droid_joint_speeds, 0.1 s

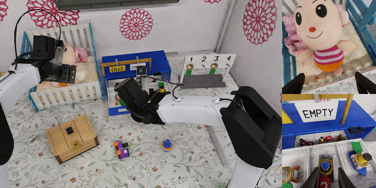R joints 43 101 65 -12 44 34, 399 -96 144, 84 -18 -52, -19 -98 2, 35. L joints -12 118 98 -29 -6 5, 544 197 155, 68 -5 -73, -22 -97 -14, 91. Camera -119 2 745, 65 -12 -76, -18 -98 0

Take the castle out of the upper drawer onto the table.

[-0.03, 0.04, -0.01, 0.04, -0.01, -0.01, 0.61, 0.00, 0.00, 0.00, 0.00, 0.00, 0.00, 0.00]
